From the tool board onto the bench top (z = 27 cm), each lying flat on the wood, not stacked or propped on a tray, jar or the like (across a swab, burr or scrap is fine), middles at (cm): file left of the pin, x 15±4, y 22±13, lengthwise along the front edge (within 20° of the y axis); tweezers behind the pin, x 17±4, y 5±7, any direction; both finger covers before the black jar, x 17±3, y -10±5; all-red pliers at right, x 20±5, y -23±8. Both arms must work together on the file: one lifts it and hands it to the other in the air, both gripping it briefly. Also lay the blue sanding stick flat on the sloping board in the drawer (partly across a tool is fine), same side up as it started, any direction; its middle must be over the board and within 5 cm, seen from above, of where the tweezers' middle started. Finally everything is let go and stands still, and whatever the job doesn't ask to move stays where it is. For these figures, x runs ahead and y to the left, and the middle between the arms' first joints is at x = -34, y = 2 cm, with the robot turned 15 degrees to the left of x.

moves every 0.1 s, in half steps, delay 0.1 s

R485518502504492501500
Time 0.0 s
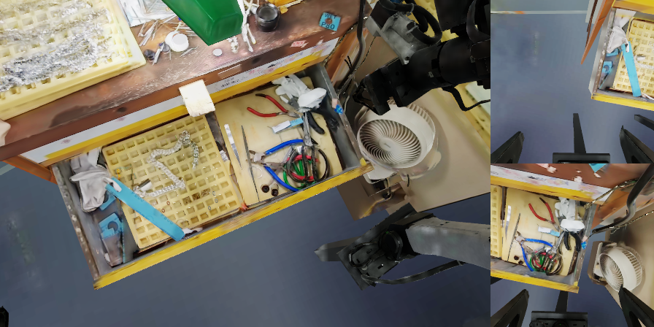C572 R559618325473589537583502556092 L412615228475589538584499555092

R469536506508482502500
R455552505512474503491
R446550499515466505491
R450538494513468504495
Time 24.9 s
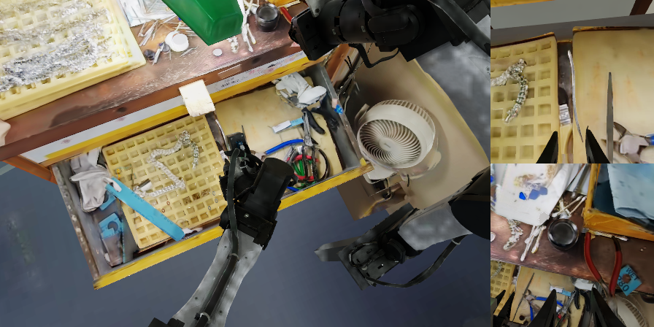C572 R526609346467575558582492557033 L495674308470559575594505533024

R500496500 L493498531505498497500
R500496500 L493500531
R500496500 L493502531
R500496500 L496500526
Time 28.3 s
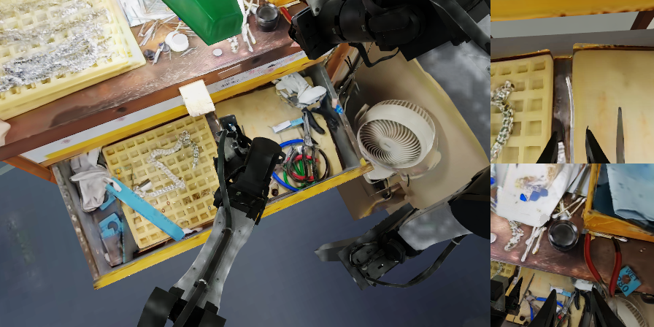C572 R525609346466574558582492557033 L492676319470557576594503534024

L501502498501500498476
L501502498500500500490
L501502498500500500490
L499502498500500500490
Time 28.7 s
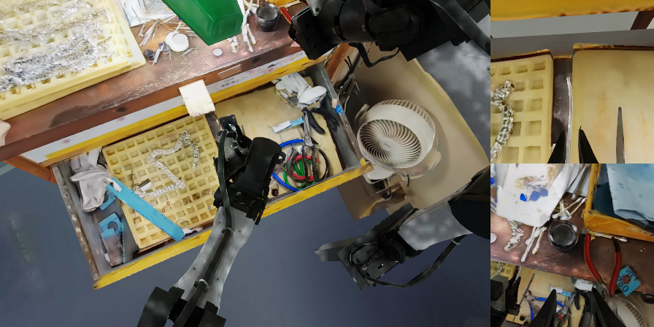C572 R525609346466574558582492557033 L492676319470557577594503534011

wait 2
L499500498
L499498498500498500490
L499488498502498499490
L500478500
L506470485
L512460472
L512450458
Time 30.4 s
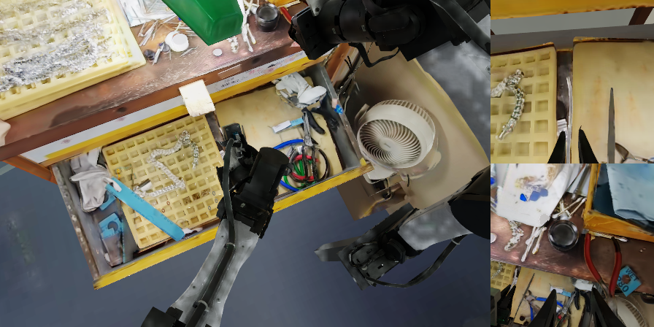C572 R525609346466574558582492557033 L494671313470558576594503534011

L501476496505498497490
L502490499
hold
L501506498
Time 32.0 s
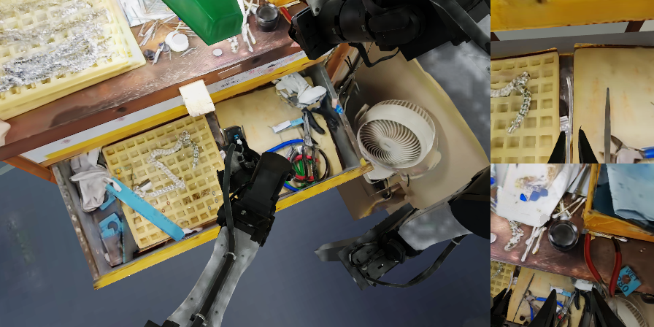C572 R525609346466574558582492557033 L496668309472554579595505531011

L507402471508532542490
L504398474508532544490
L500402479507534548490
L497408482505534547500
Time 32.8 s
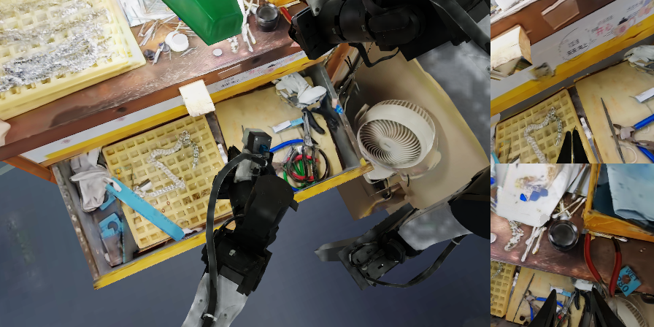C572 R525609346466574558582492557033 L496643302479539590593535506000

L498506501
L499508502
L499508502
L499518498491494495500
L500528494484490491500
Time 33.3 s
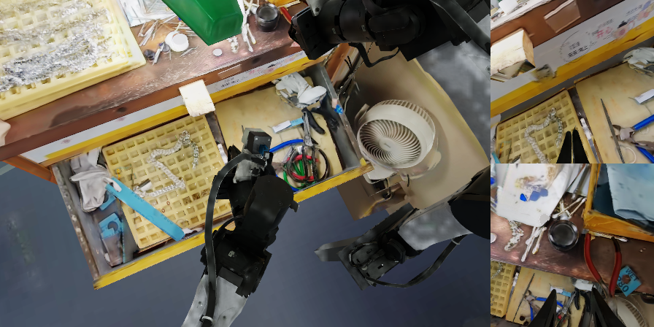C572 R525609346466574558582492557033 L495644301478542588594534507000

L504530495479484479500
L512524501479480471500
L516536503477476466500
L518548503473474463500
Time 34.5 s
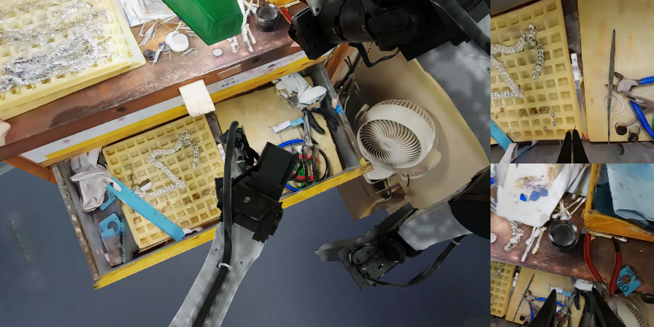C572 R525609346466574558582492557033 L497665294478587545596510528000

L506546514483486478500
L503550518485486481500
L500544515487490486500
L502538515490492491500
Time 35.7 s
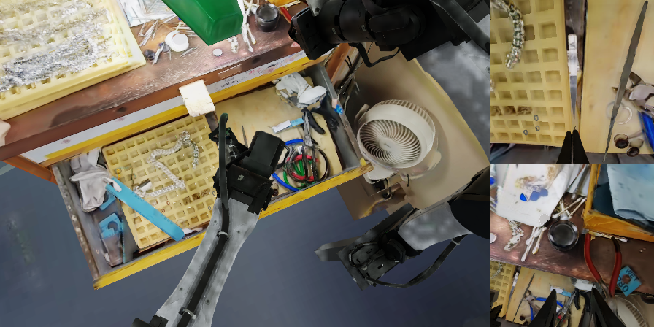C572 R525609346466574558582492557033 L497674296485593534594503535000

L498520514
L498520514
L498520514
L497518512
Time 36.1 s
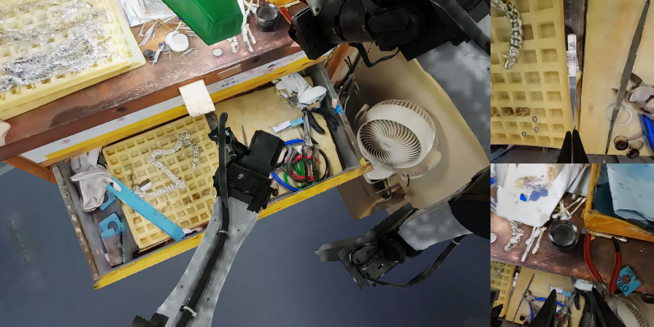C572 R525609346466574558582492557033 L497675296485593533593503536000

L500508508
L501500504
L501496502
hold
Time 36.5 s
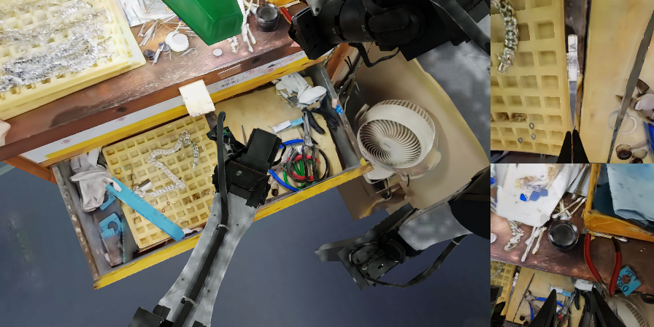C572 R525609346466574558582492557033 L497677297485593533593502536000

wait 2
L498502506
L497508512
L495514515
L494520515
L495520511499502502500
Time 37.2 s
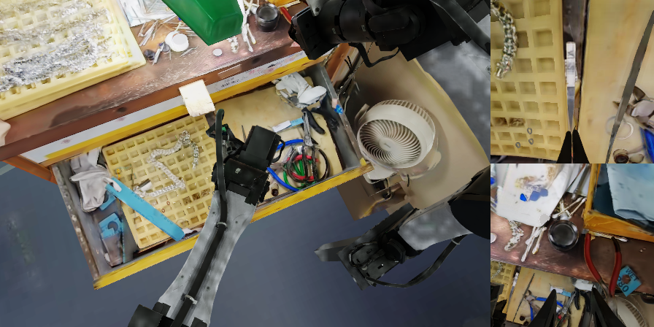C572 R525609346466574558582492557033 L496677299486593533593501537000

L497516512
L496514505
L498516501
L496520499
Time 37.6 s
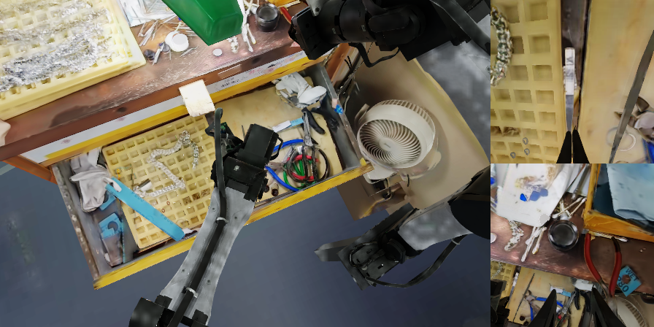C572 R525609346466574558582492557033 L496679301486593535593500538000

L497524497497504503500
L495528494495504503500
L493532489493504504500
L491532487493504504500
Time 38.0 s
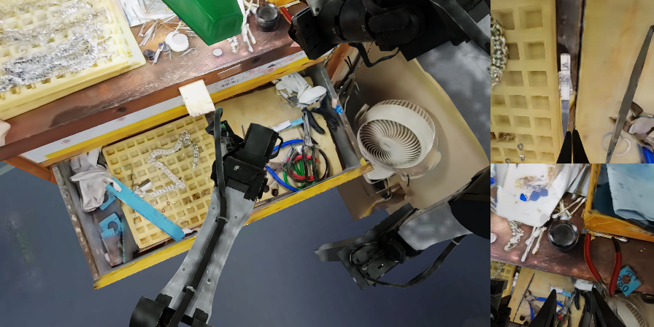C572 R525609346466574558582492557033 L496679303487592537593498538000

L491532487492506506500
L492530485492506506500
L492528483492504506500
L492528483490504505500
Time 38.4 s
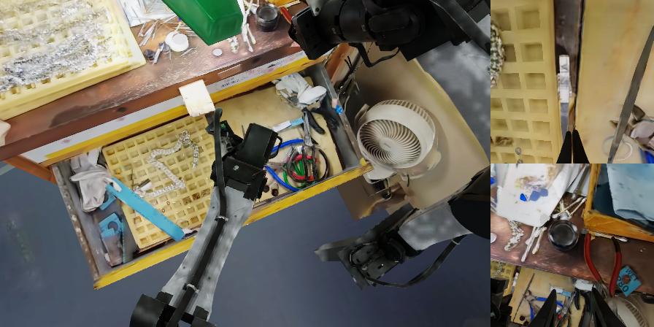C572 R525609346466574558582492557033 L496680303487592537593498537000

L492526483490504505500
L492524485493504504500
L494520486493504504500
L497512491
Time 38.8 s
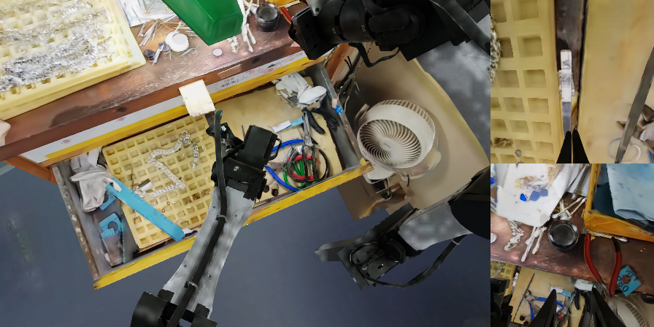C572 R525609346466574558582492557033 L496683302486593534593501536000

L499502498
hold
hold
L499502498
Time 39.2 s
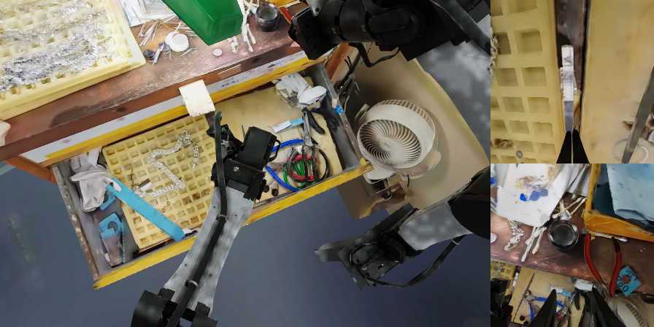C572 R525609346466574558582492557033 L496683301486593534594501535000

L496504499
L496504499500498500514
L496502499500498500509
L496500499500500500511
L494500500502498501505
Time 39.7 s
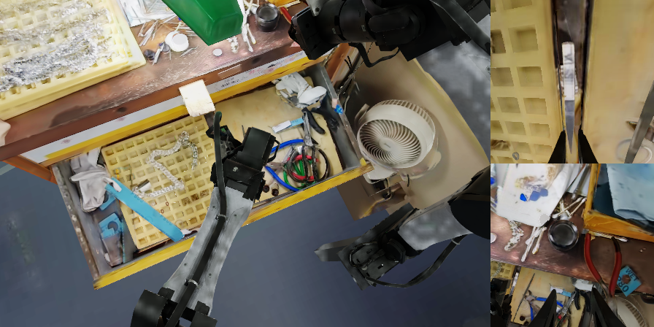C572 R525609346466574558582492557033 L495684301487593533594501535011

L494500500
hold
hold
hold
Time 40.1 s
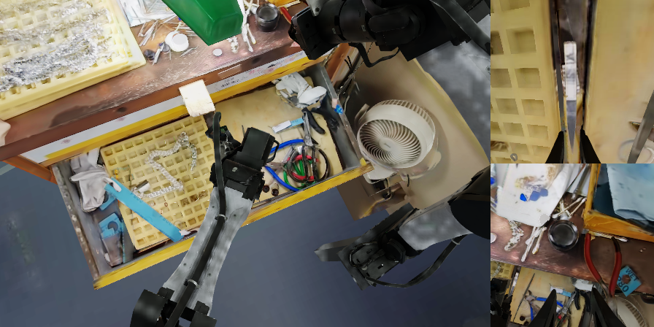C572 R525609346466574558582492557033 L495684301486593533594501535013

hold
hold
hold
hold
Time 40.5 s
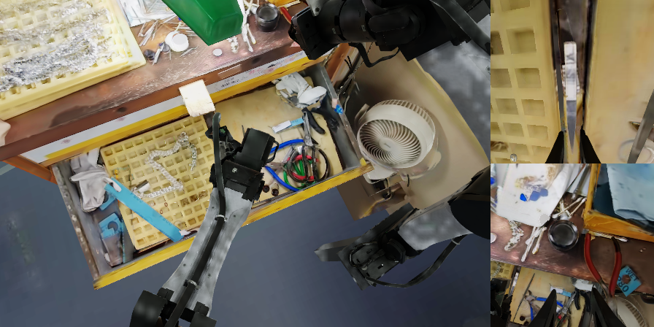C572 R525609346466574558582492557033 L495684301486593534594501535014

hold
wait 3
L498500501499500502496
hold
L497502503
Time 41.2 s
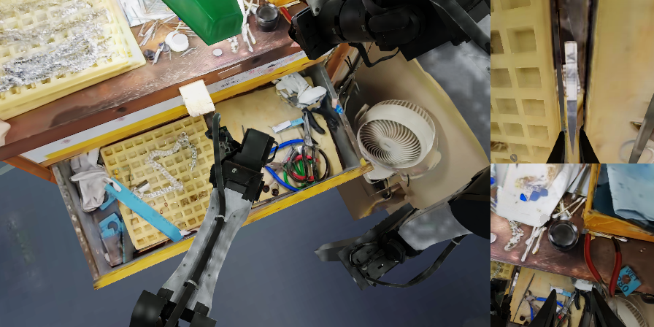C572 R525609346466574558582492557033 L495684301486593534594501535010

L499502504
L499504504
L498508506
L498510506
L496512505
L499510504
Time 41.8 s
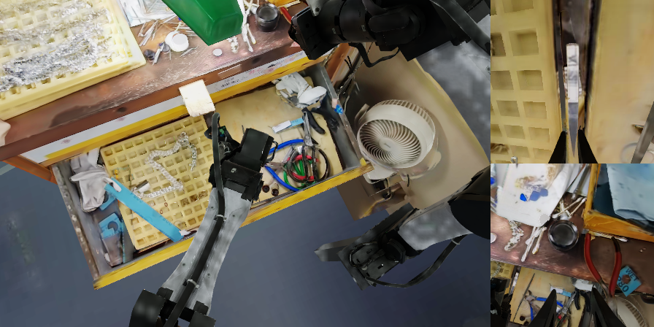C572 R525609346466574558582492557033 L495684301486593534593501536010

L498510501
L498508501
L498508501
L499508502
L499508502
L498504501
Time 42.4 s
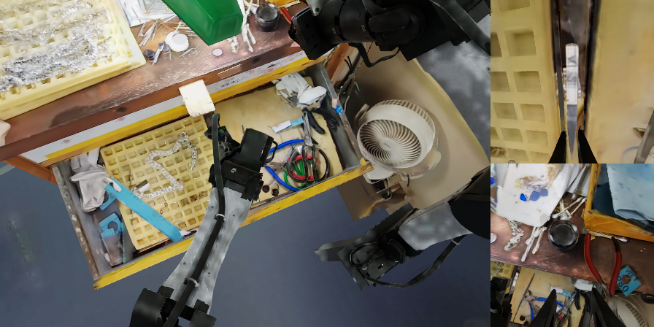C572 R525609346466574558582492557033 L495685301487593534593501535010

hold
hold
hold
hold
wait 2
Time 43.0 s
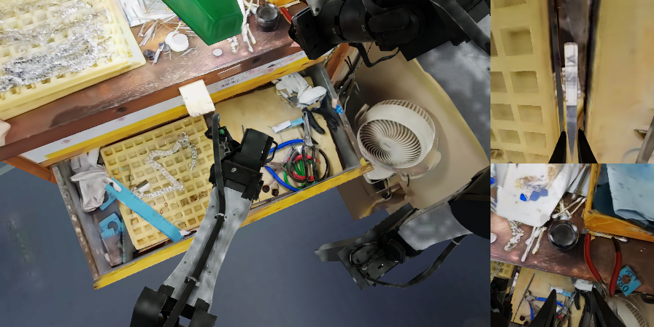C572 R525609346466574558582492557033 L495685301486593534594501535010

hold
L498500501500500500491
L498500501500500500491
L498500501500498500492
L499500502500498500492
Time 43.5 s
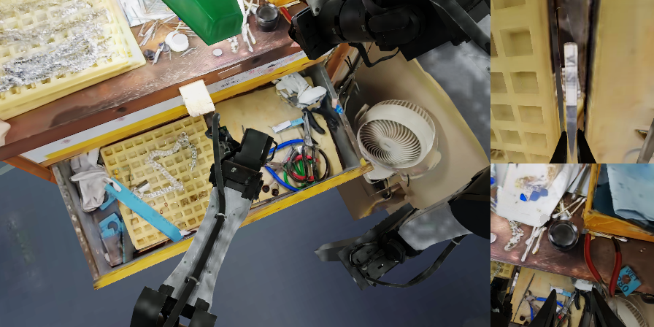C572 R525609346466574558582492557033 L495685301486593533594501535008

L499500502500498500492
hold
hold
L499498502
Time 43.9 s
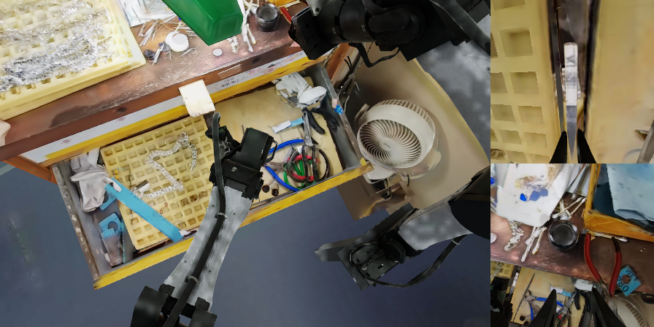C572 R525609346466574558582492557033 L495685302486593533594502535008

L499496502502498499492
L499490502
L498484501505498497492
L499474504507500498493
L499464504509500497492
L500454506512500495493
L500446506512498495492
L502440507512498495493
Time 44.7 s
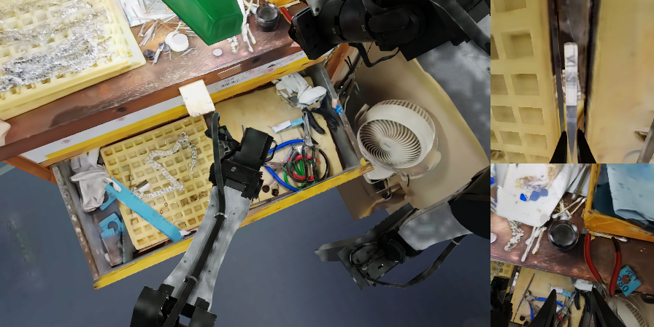C572 R525609346466574558582492557033 L494685302486593534594501535008

L503432505514500494493
L503434505514500494493
L503434505514500496493
L505440504512500495493
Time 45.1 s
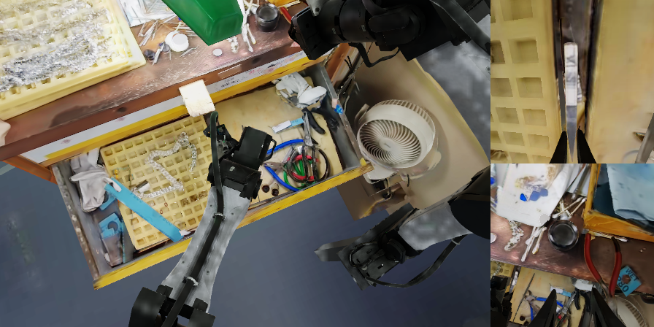C572 R525609346466574558582492557033 L494684303486593535593501536008

L508444500510500495492
L508444500510500495493
L508444502512502495493
L508448502510502495493
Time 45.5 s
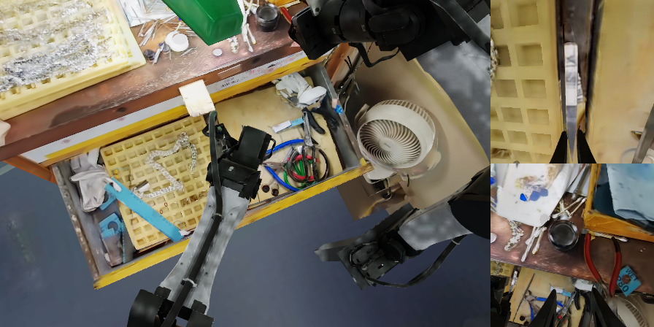C572 R525609346466574558582492557033 L493682303486592536593500536008

L511462499507502496492
L515484498
L514502496
L512508495
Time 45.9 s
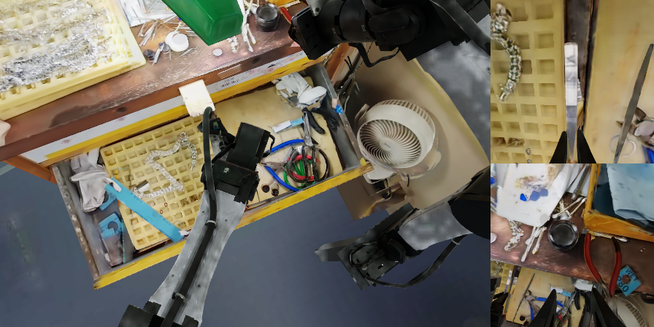C572 R525609346466574558582492557033 L493676303486591540593498537008

L509506497
L509504498
L507504498
L507504498
L507504498
L506502500
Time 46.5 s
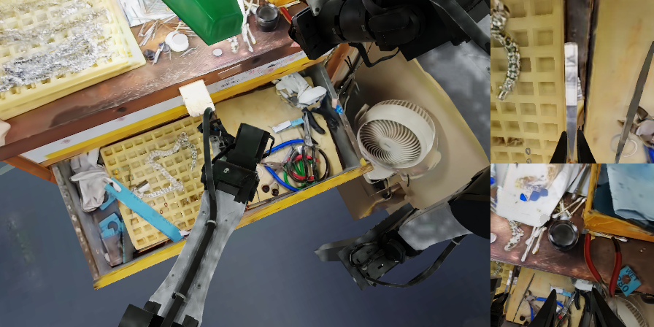C572 R525609346466574558582492557033 L493677303487591539593498536008

L504502501
L504502501
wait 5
L503496505
L506492508498500501493
L513486520496502501493
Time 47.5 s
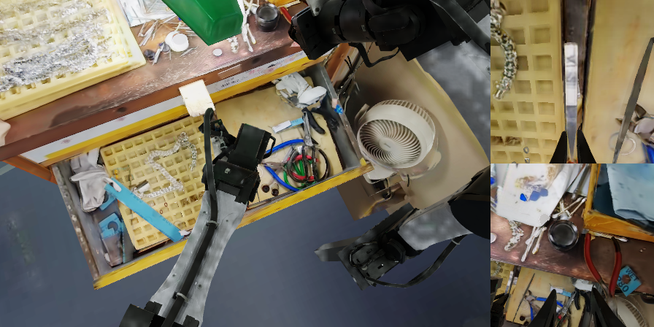C572 R525609346466574558582492557033 L493676303487591539593498536008

L520488533495502503493
L514506525495502503493
L513520520493502502493
L509522519491502503493
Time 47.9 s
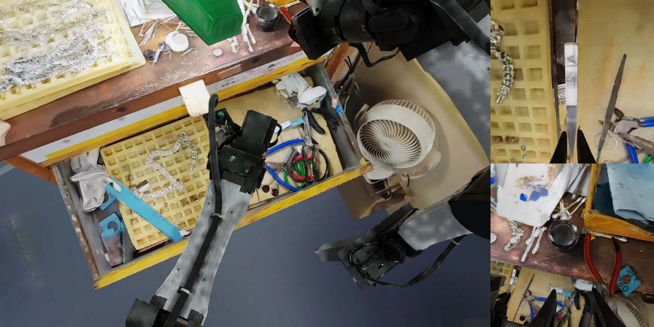C572 R525609346466574558582492557033 L496672307487592537594499535008

L508518521495502503493
L508524517
L503526511495502503493
L503528511493502502493
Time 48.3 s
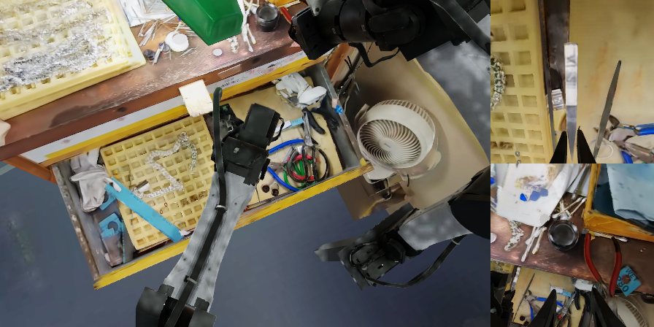C572 R525609346466574558582492557033 L497673310487592537594499535008

L502526509493502502493
L500530506495502503493
L498530506495502503493
L496526505495502503493
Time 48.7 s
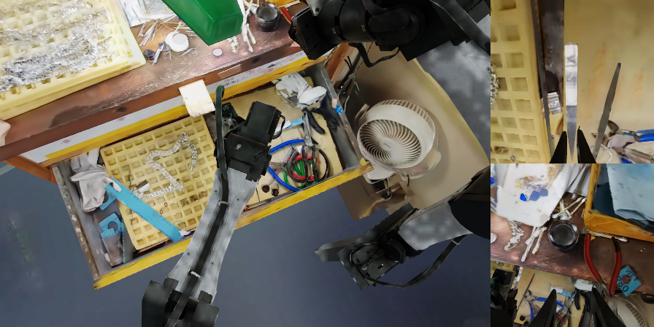C572 R525609346466574558582492557033 L498675310487593535594500535008

L496524505495502503493
L497520503
L495518503
L496518501
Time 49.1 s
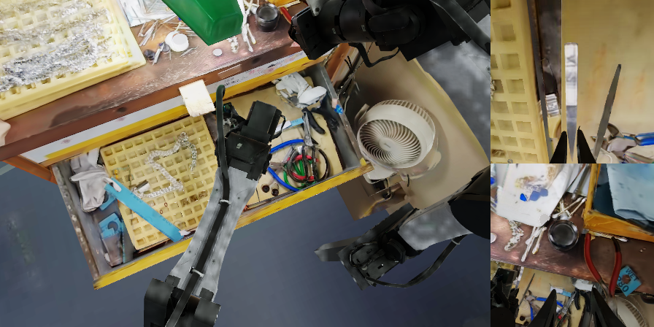C572 R525609346466574558582492557033 L498675311487593535594500535008

L496520501
L496518501
L496512501
L496504501
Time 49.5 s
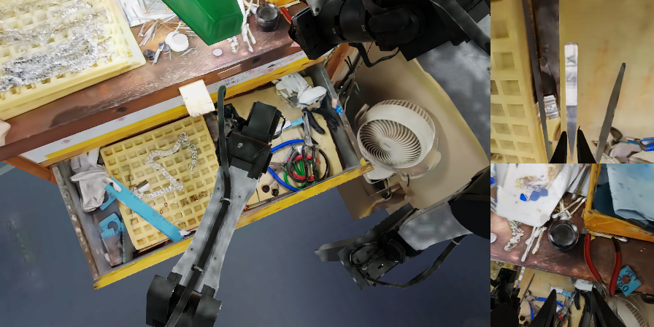C572 R525609346466574558582492557033 L498677311486593534594501534008

L496504501
hold
hold
hold
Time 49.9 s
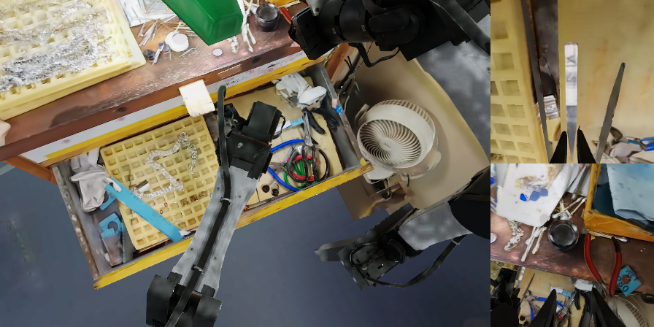C572 R525609346466574558582492557033 L498677311486593534594502534008

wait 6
L501504498500500500516
L501502498500500500516
L501502498500500500512
hold
hold
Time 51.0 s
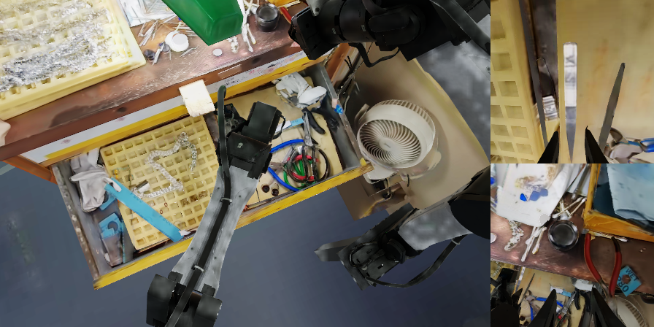C572 R525609346466574558582492557033 L498678311486593534594502534023

hold
L500496500
L500494500
L499490502
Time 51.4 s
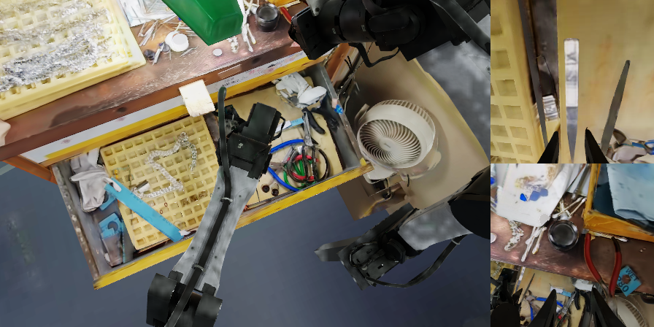C572 R525609346466574558582492557033 L498679311486593533594502534023

L499488502
L501478502504500499500
L501470504
L501458504507500498500
L502446507511500497500
L503446509520500502500
L503446509529500507500
L498446501538500513500
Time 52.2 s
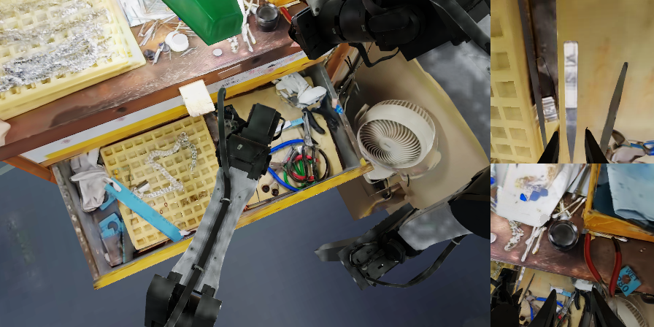C572 R525609346466574558582492557033 L498679311486592536594501534023

L498446491544500519500
L500446485548500522500
L499448483548500522500
L496452484546498522500
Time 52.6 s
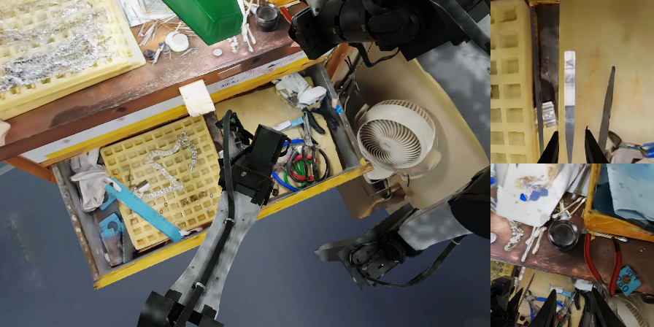C572 R525609346466574558582492557033 L499678311481578560594498533023

L489458486544496521500
L486460492538496520500
L486460492534496518500
L487458500528498517500
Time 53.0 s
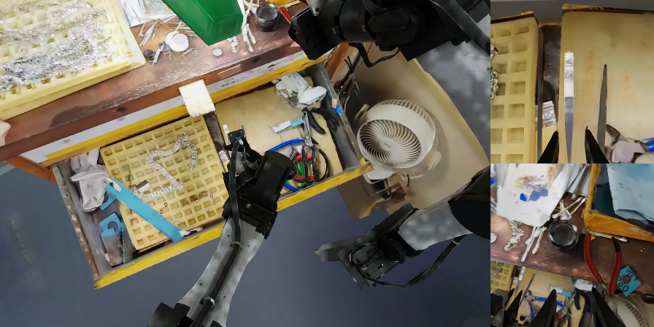C572 R525609346466574558582492557033 L499679310476562575595498532023

L488462505521498513500
L493460504514498510500
L498462501510498507500
L499464502507498504500
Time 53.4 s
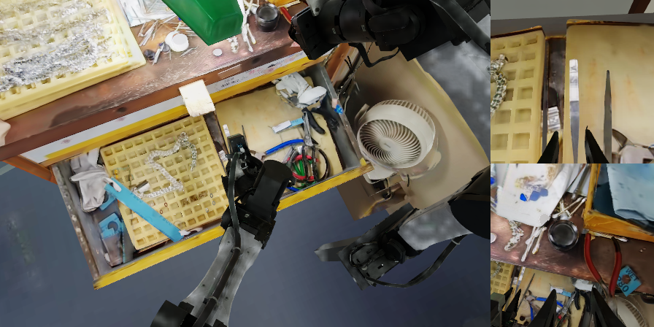C572 R525609346466574558582492557033 L497679310472555578595501533023

L502464501508498502500
L504464501508498500500
L506464502506498500500
L506466502506500500500
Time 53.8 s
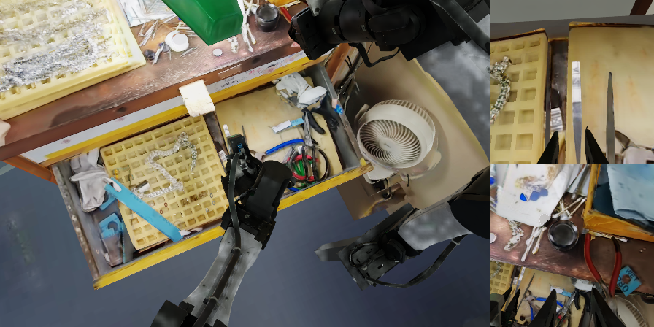C572 R525609346466574558582492557033 L497678310471554579594502533023

L503470503507500498500
L503478503
L501490502
hold
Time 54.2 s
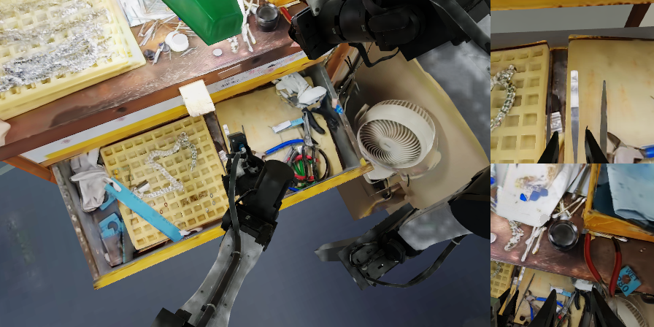C572 R525609346466574558582492557033 L497674310471552580594501533023

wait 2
L499508510
L497514518
L497514516
L496520520498500501500
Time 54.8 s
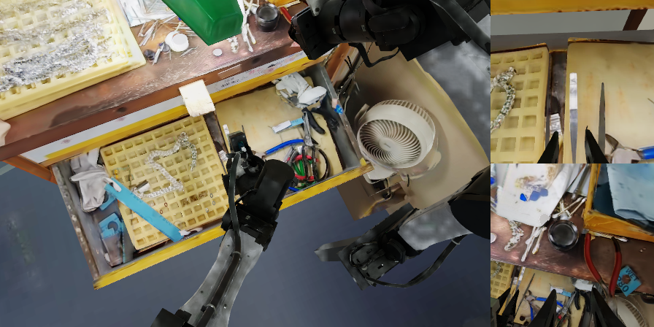C572 R525609346466574558582492557033 L497673311472552581594500533023

L495526524
L495534526
L494542519495500503500
L490544520493498502500
